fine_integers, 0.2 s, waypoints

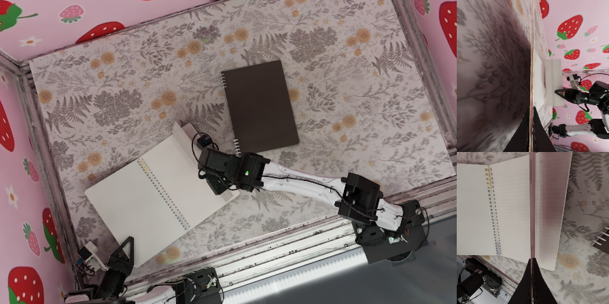R 267 127 85, 8 37 -92, 31 -89 -33, 1. L 172 404 56, 76 -58 -31, 11 -35 93, 4. Camera 178 118 1422, 11 -4 -99, -31 -95 0
26749,12678,8537,-27376,-4168,-1957,129,17170,40434,5638,18345,6831,7621,388

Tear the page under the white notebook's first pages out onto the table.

26658,12686,7954,-27403,-4145,-1792,0,17490,40780,5603,18433,6820,7906,0
